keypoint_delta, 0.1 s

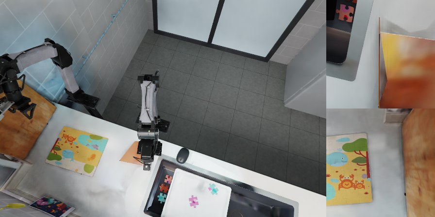R -669 823 365, -15 88 -44, -94 2 35, 92. L -67 1006 221, -1 99 -15, -100 0 9, 73. Camera 1323, 0 90 43, 100 0 0

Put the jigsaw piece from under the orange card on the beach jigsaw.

R500500500 L501492505496501503505501503
